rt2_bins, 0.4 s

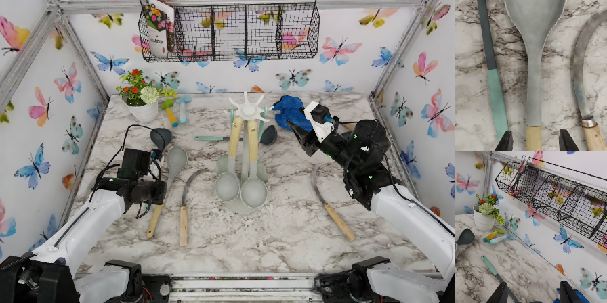R 355 -137 309, 77 64 -4, 62 -73 30, 44. L 268 259 88, 45 -9 -89, -22 -98 -2, 35. Camera -106 31 835, 56 1 -83, 0 -100 -2

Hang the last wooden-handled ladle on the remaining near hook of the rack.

0 141 118 119 115 92 173 130 128 128 128 128 128 128 156
